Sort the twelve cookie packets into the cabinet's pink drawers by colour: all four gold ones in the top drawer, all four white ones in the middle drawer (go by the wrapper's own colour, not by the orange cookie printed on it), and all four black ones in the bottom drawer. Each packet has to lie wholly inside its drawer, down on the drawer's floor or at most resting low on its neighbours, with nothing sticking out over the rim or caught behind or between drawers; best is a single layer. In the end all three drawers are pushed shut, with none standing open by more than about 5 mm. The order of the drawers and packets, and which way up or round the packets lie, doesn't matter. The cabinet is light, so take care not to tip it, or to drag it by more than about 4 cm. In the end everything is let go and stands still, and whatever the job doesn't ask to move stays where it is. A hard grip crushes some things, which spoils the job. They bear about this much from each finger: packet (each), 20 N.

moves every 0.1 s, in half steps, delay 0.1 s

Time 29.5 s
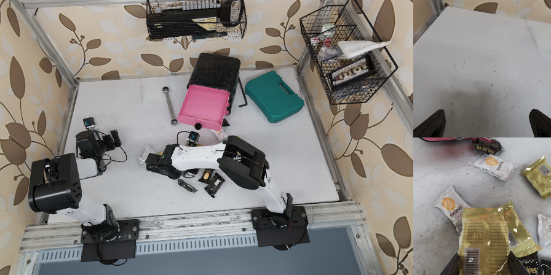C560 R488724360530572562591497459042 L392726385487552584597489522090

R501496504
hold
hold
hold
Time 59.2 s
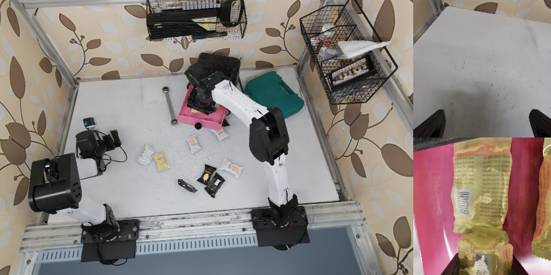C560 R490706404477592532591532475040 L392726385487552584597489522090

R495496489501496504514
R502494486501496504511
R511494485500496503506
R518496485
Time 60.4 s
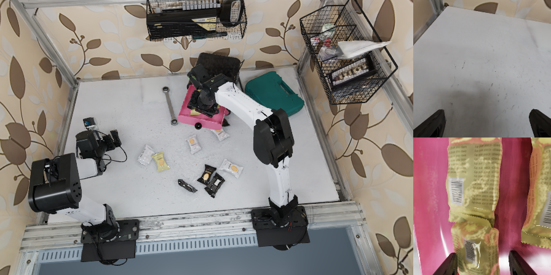C560 R492706401475592531591533476051 L392726385487552584597489522090

hold
hold
hold
hold
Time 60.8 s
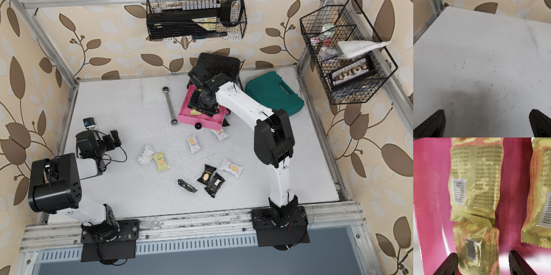C560 R491705401474591531591534477051 L392726385487552584597489522090

R505482497
R505462494
R505438494
R505418497
R495420489499498498500
R488438476495496493500
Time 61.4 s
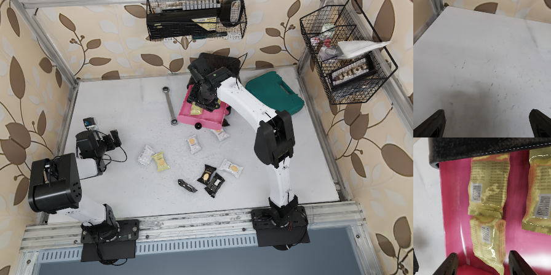C560 R491697402472590533591536478051 L392726385487552584597489522090

R464476445491486484500
R441510419490478475500
R413544390491468467500
R402554378494464463500
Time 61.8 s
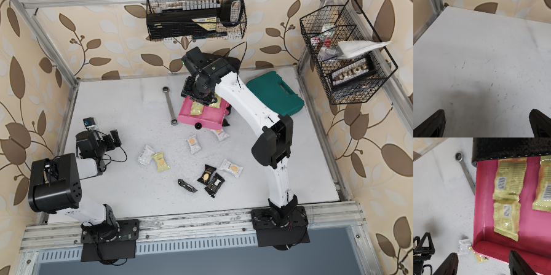C560 R487682398469588536591538484051 L392726385487552584597489522090

R408570386501462463500
R413584397505462462500
R428614411507462461507
R433640425510462461507
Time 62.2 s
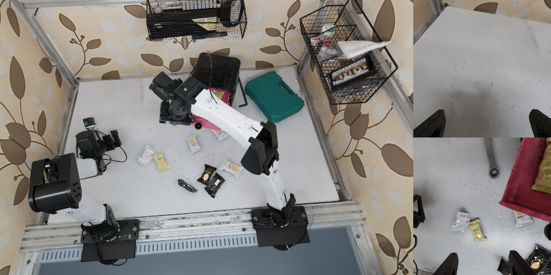C560 R468689375474592529597525509052 L392726385487552584597489522090

R436658437509462464509
R436658447513462469506
R440636459513468476506
R447618466512472479500
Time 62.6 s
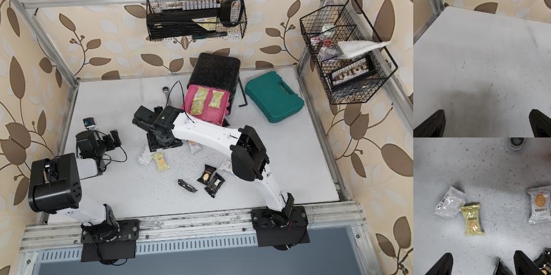C560 R459709362483595526595508530062 L392726385487552584597489522090

R459588480511480485500
R474570487510484486500
R488552494506492488500
R496542498505496489500
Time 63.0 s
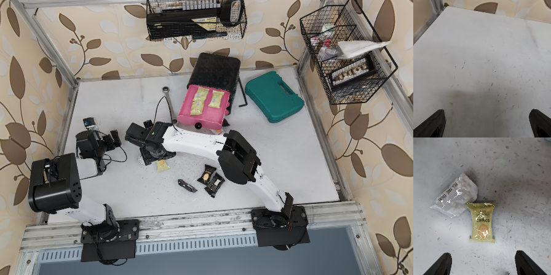C560 R453719359484595528591503541064 L392726385487552584597489522090

R500540497504498488500
R502540496502498489500
R504540495501498487500
R504540495501500487500
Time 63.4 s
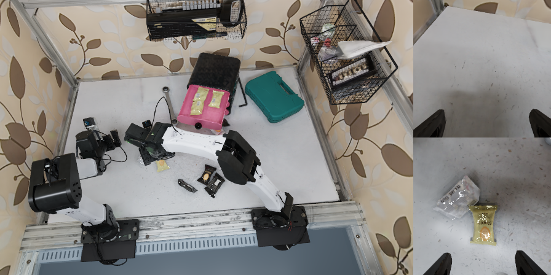C560 R452719359483594529591503542064 L392726385487552584597489522090

R505536494502500489500
R504520495500500493500
R503502498
R504496502
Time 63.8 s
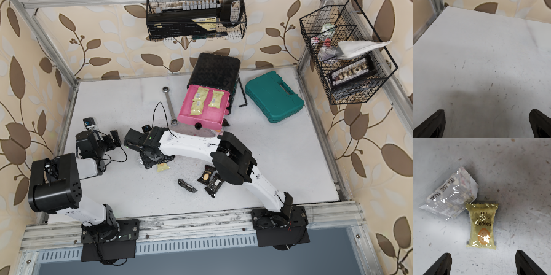C560 R452725358488595529590499543064 L392726385487552584597489522090

R503496500
R503496500
R501496502
R501496502
R500496503
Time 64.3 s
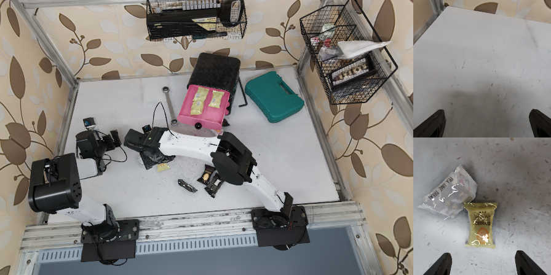C560 R453725358488595529590498543064 L392726385487552584597489522090

R498496501
R497496502
R497496502
R498496501
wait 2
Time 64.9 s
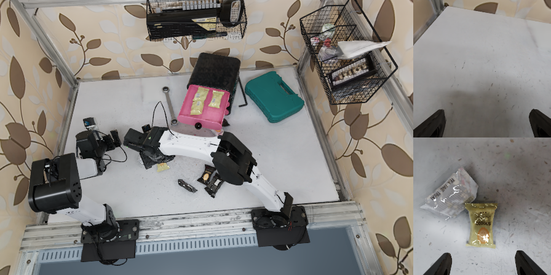C560 R452724358488595530591498542064 L392726385487552584597489522090

hold
R498518504
R497538510
R494558512
R492578513
R495582513
R493572515
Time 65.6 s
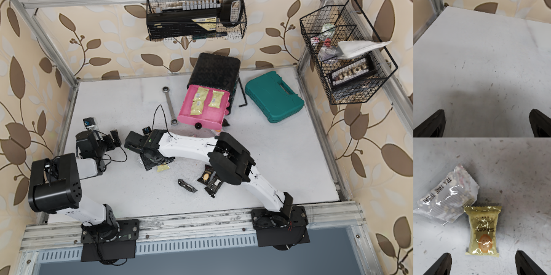C560 R452729358488595530591498542064 L392726385487552584597489522090

R494556512501498502496
R491544511
R495532506501496502493
R496524505500496500494
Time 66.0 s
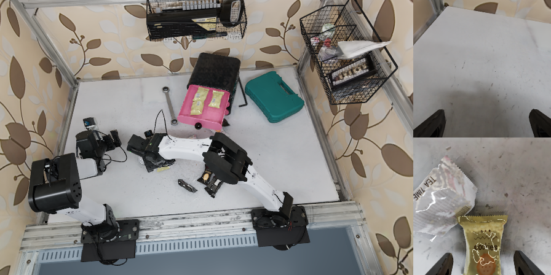C560 R451737360488595530591498542060 L392726385487552584597489522090

R501520504500498500493
R502520503499498498494
R502520503499498498493
R504520502499498498495
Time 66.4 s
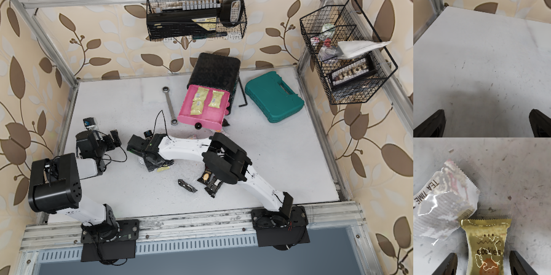C560 R450738360487595530591499542052 L392726385487552584597489522090

R504518502499498498495
R503512500
R499504498500498500495
hold
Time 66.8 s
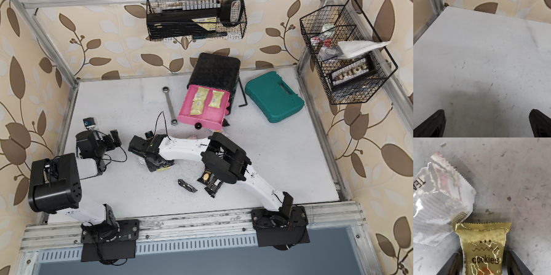C560 R451740361488595530591498542046 L392726385487552584597489522090

R499498498500498500494
R500498497
R500498497500500500495
R500498497
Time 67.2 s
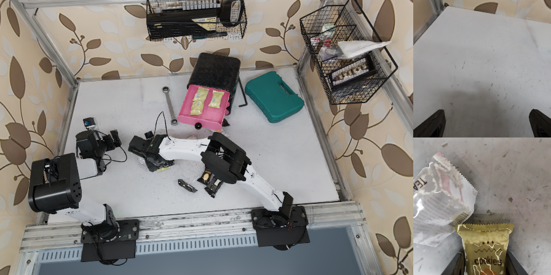C560 R451740361488595530590498543040 L392726385487552584597489522090

R500496497500500500494
R502496499500500500495
R502496499500500500495
R502496499500500500507
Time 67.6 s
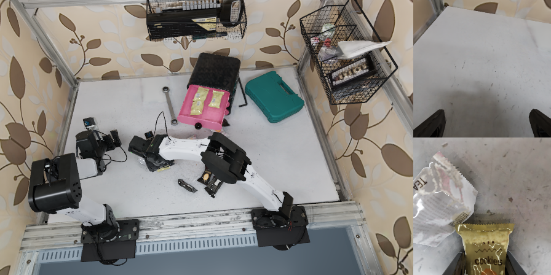C560 R451741361488595530590498543038 L392726385487552584597489522090

R500486500
R502476499
R500458500
R498440501
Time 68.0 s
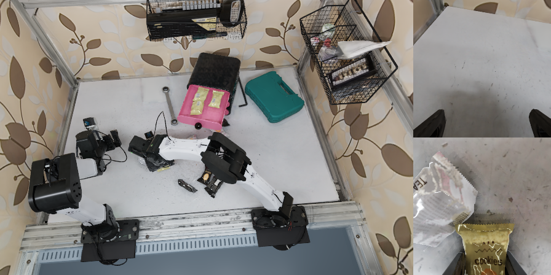C560 R451740361488595530590498543038 L392726385487552584597489522090

R497414502
R494394502
R497396502
R498402501
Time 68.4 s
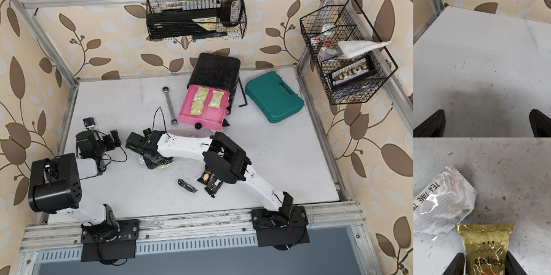C560 R451735361490595529590496543038 L392726385487552584597489522090

R503426500
R504444499
R503456498
R500458500502502506500
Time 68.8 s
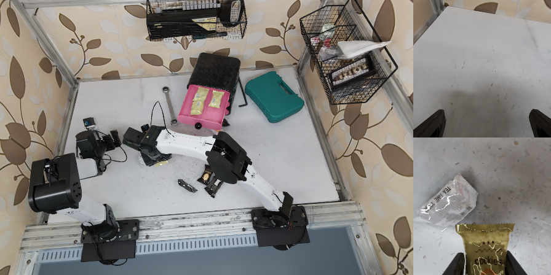C560 R451728361491595529590496543038 L392726385487552584597489522090

R496458501503502508500
R495456503503502508500
R492460503503500508500
R493468505503500508500
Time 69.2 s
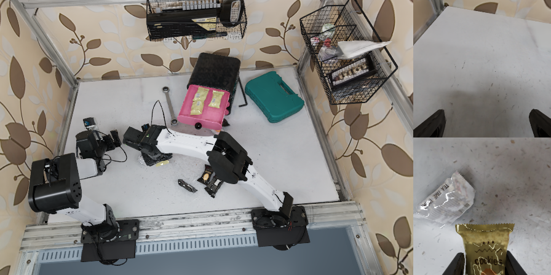C560 R452726361490595529590496543038 L392726385487552584597489522090

R497486502
hold
R500510500
R500510500
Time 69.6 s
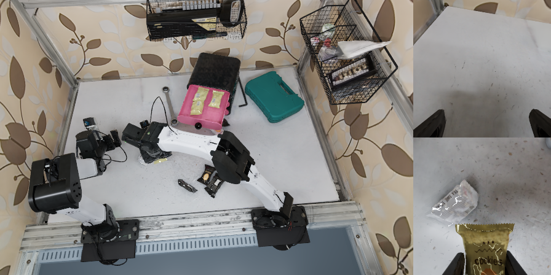C560 R451722361487594530590499543038 L392726385487552584597489522090

R500510500
R500510500
R500510500
R500510500
R500510500
R500510500
R499510498
R512492504499506498500
R526474509502510499500
R549440517502520499500
R572404525504528499500
R595364538506538501500
R608334546510544503500
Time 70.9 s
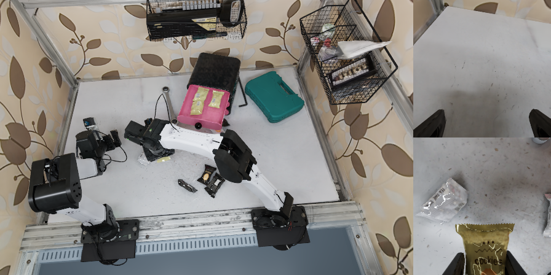C560 R455720362491595529592497538038 L392726385487552584597489522090

R622336559512548504500
R638358564512550499500
R650400578510550493500
R654428590507550493500
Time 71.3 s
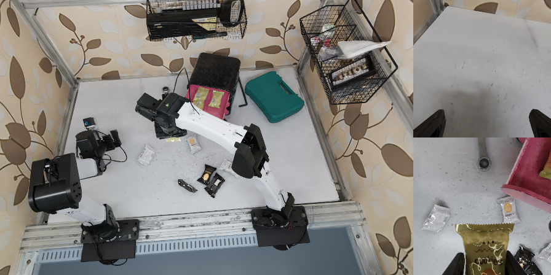C560 R471696373494593535599501513038 L392726385487552584597489522090

R649456598507548493500
R643468603508544494500
R619478590510536498500
R601488574510530498500
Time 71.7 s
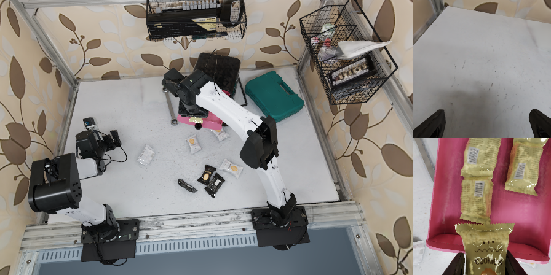C560 R491692388505593536600498490038 L392726385487552584597489522090

R567514546510518498500
R538532530510510500500
R516538516511504502500
R504530517512502504500
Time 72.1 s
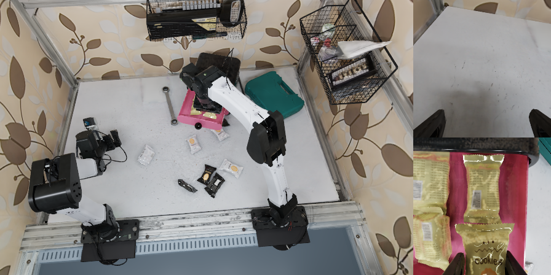C560 R505699397513593533597494476038 L392726385487552584597489522090

R497514517513500505500
R496504515515500507500
R499490513513500505500
R502480510512500504500
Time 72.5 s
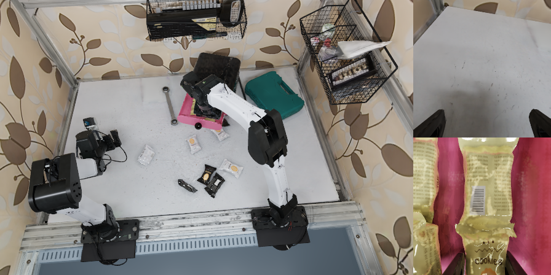C560 R504707397513593534597495476038 L392726385487552584597489522090

R503474508511500502514
R506478505508500501511
R507478503507500500506
R508476501507500500500
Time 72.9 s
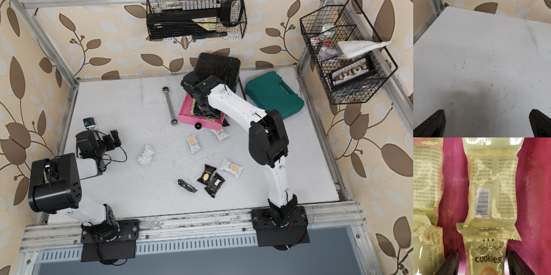C560 R504707398511593536597498476049 L392726385487552584597489522090

R508478501507500500500
R507484503
R504494502
R501502502
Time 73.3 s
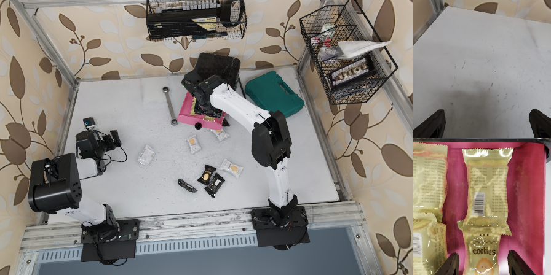C560 R505704398511591539597499476049 L392726385487552584597489522090

R501504502
R500504500
R500504500
R500504500
R500504500
R500504500
R500504500
R500504500
R500504500
R500486500
R500468500
R500440500
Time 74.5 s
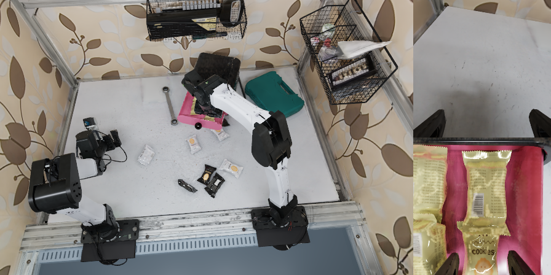C560 R505704398511591539597499476049 L392726385487552584597489522090

R500422500
R496436483501500494500
R495456465502500489500
R481486435510502483500
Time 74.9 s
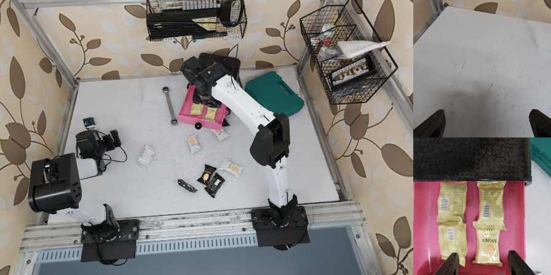C560 R504689400508589544597503476049 L392726385487552584597489522090

R460488416526502484500
R451494405538502488500
R452490414551504493500
R460502440558508499500
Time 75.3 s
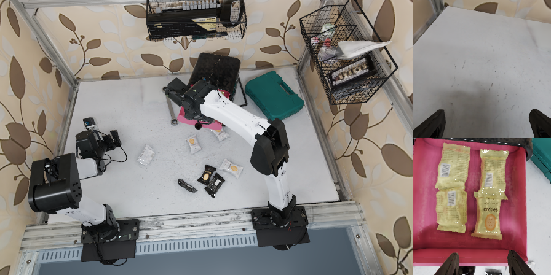C560 R498692386517584551598492480049 L392726385487552584597489522090

R466522458559512500500
R472524478551512503500
R476516490543510506500
R484494501531510510500
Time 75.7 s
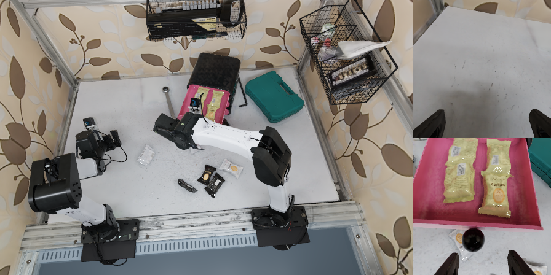C560 R493699376521570568597491479049 L392726385487552584597489522090

R489486505521508509500
R493486505515506507500
R496490501510502503500
R496492498506502501500
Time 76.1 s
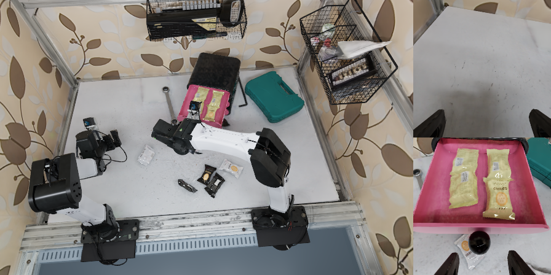C560 R492699377521564574597496476049 L392726385487552584597489522090

R498494497
R499496496
R498498497
hold
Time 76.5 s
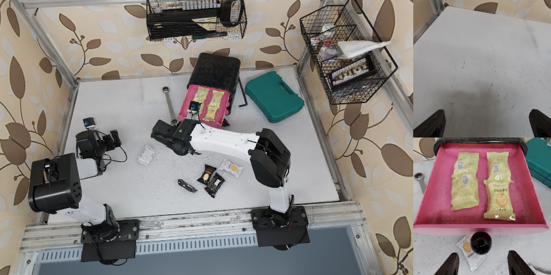C560 R491698377521563575597498475049 L392726385487552584597489522090

hold
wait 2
R505512514
R508526529
R511536544
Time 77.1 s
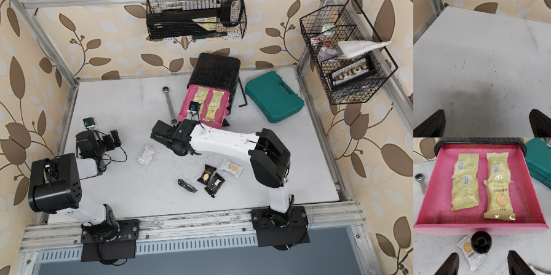C560 R491698377520562576597498475049 L392726385487552584597489522090

R515542553
R514528561500498500500
R509520562
R508512570504496499500
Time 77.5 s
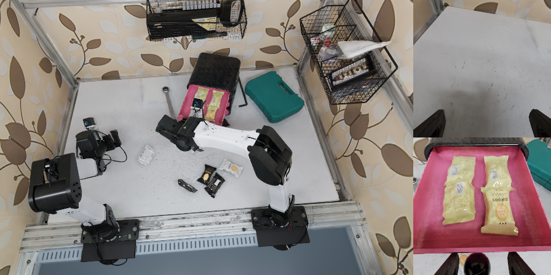C560 R494701383522561576596498474049 L392726385487552584597489522090

R510512581506494498500
R513512591508494497500
R515512597509494496500
R512510590509494496500
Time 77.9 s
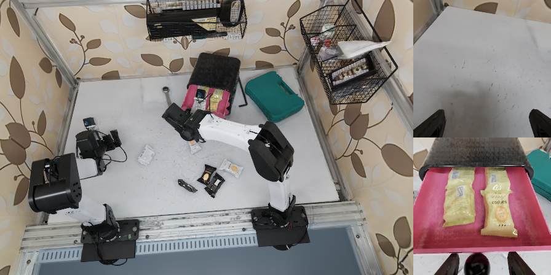C560 R497700396523558578596498473049 L392726385487552584597489522090

R507510580508494497500
R504512575504494499500
R505512577501494502500
R502510577501494504500
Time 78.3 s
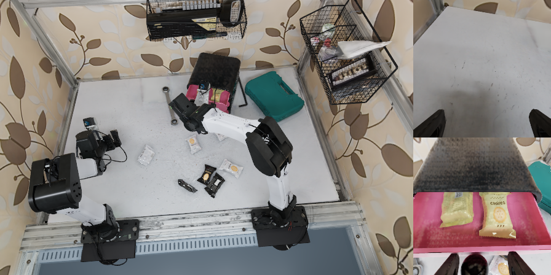C560 R500701405525554580596496473049 L392726385487552584597489522090

R501506575502492506500
R496504564502492506500
R495506555502492506500
R492508552500492507500
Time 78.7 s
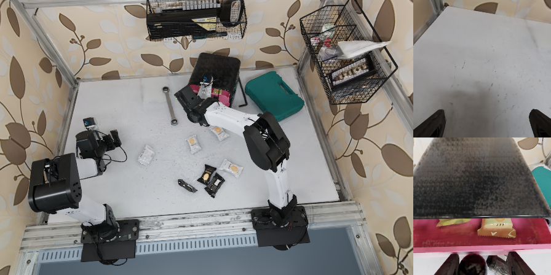C560 R503703416525554580596495473049 L392726385487552584597489522090

R494508551500492507500
R494506541500494507500
R493504529500494507500
R489502520502494506500
